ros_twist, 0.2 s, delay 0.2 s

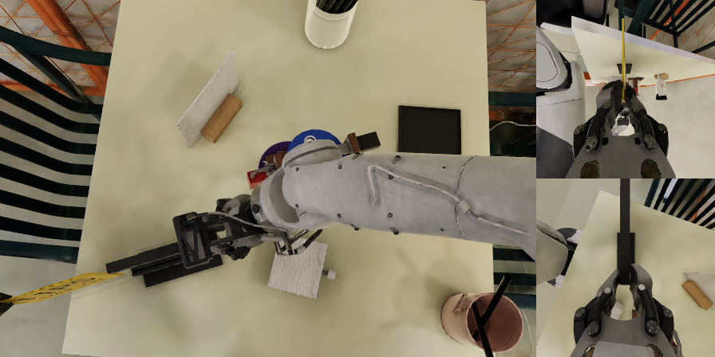R 286 81 160, -26 65 -71, 93 36 -1, 17. L 166 400 133, 24 -64 -73, 93 36 -1, 3. Camera 215 -20 915, 23 2 -97, 7 -100 0

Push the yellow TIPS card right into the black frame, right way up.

right_twist: {linear: {x: 0.000, y: 0.000, z: 0.000}, angular: {x: 0.00, y: 0.00, z: 0.00}}
right_gripper: {position: 0.000}
left_twist: {linear: {x: 0.031, y: -0.058, z: -0.001}, angular: {x: -0.16, y: -0.06, z: -0.02}}
left_gripper: {position: 0.000}
